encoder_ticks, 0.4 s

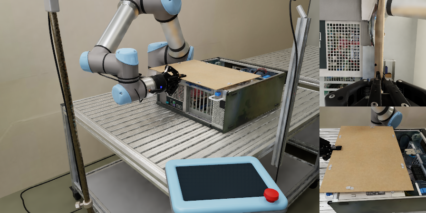R joints 28 -45 77 -30 -61 -91, 420 -226 184, 2 100 3, -1 -3 100, 4. Camera 1218 -1045 525, -70 61 -39, 66 75 0
2369,1537,2926,1703,1355,1008,4

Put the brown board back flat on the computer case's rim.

2369,1544,2928,1695,1355,1008,0
